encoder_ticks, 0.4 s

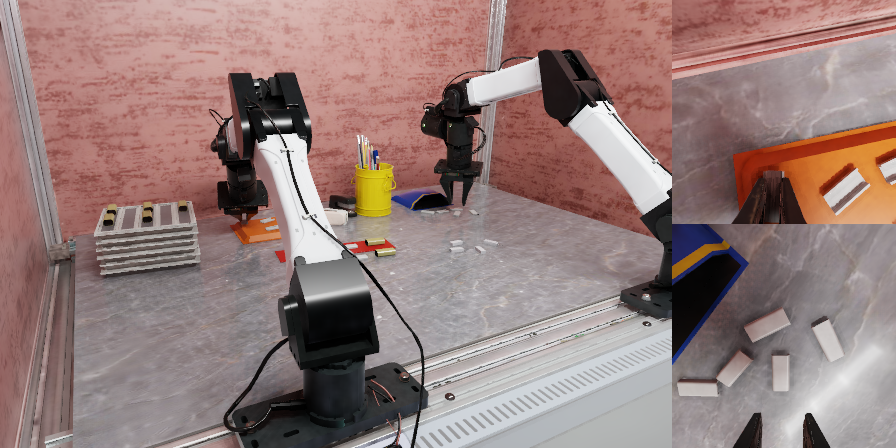R joints 7 139 124 -70 7 57, 489 -265 44, 9 -13 -99, -77 -64 2, 29. L joints -5 146 121 -25 5 7, 635 215 31, 62 -16 -77, -26 -97 0, 13. Camera -370 485 360, 85 -42 -32, -44 -90 0
2123,3634,3456,1252,2133,2695,29,1987,3714,3426,1767,2107,2125,13

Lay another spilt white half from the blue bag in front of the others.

2114,3641,3430,1301,2129,2678,30,1987,3688,3466,1701,2109,2122,6
